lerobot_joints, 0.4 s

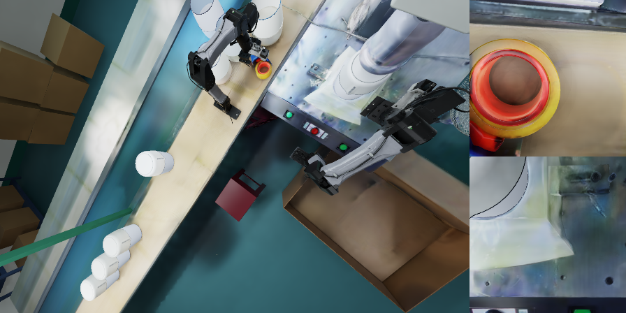R joints -13 77 99 -85 -7 -11, 276 -353 284, 46 3 -89, -1 -100 -3, 92. L joints -3 92 82 -78 15 82, 285 259 135, 1 -24 -97, -100 -8 1, 72. Camera -49 -142 968, -18 22 -96, 55 -79 -28
{"right_j1.pos": -13.2, "right_j2.pos": 77.2, "right_j3.pos": 98.9, "right_j4.pos": -84.8, "right_j5.pos": -6.6, "right_j6.pos": -10.9, "right_grip.pos": 100, "left_j1.pos": -2.9, "left_j2.pos": 92.3, "left_j3.pos": 81.5, "left_j4.pos": -77.7, "left_j5.pos": 14.5, "left_j6.pos": 82.4, "left_grip.pos": 79}

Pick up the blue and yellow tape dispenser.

{"right_j1.pos": -13.2, "right_j2.pos": 77.2, "right_j3.pos": 98.9, "right_j4.pos": -84.8, "right_j5.pos": -6.6, "right_j6.pos": -10.9, "right_grip.pos": 100, "left_j1.pos": -10.0, "left_j2.pos": 94.8, "left_j3.pos": 68.5, "left_j4.pos": -61.6, "left_j5.pos": 8.4, "left_j6.pos": 78.5, "left_grip.pos": 78}
